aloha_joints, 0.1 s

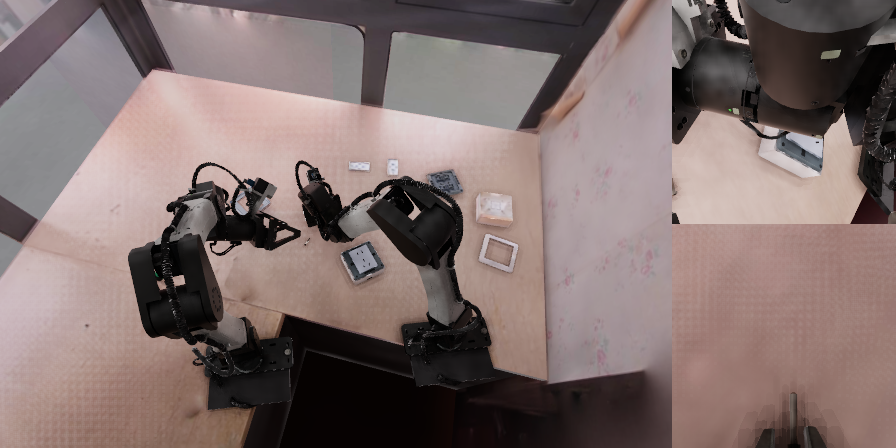R joints 42 117 57 17 22 19, 400 41 14, 75 17 -64, 23 -97 1, 14. L joints 8 89 52 -58 65 47, 253 112 140, 10 -91 -41, -62 -38 68, 94. Camera -142 23 865, 48 -3 -88, -10 -99 -2
[0.142, 1.550, 0.904, -1.010, 1.142, 0.815, 1.00, 0.726, 2.036, 0.987, 0.289, 0.384, 0.325, 0.15]

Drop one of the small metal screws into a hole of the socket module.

[0.142, 1.550, 0.904, -1.010, 1.142, 0.815, 1.00, 0.710, 2.041, 0.988, 0.302, 0.356, 0.313, 0.15]
